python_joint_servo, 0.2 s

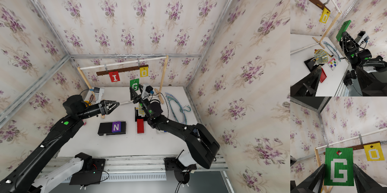R joints 42 89 51 62 9 13, 361 -10 385, 77 50 41, 62 -75 -25, 63. L joints -18 56 54 -10 42 -33, 266 101 349, 49 -85 -17, -59 -47 65, 82. Camera -56 -60 791, 64 -2 -77, -2 -100 1
right.servo_j([0.734, 1.561, 0.896, 1.086, 0.152, 0.219])
right.gripper.move(0.063)
left.servo_j([-0.315, 0.986, 0.941, -0.179, 0.731, -0.579])
left.gripper.move(0.082)

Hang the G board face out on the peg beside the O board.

right.servo_j([0.741, 1.701, 0.984, 1.125, 0.318, 0.005])
right.gripper.move(0.053)
left.servo_j([-0.377, 0.965, 0.992, -0.478, 0.507, -0.479])
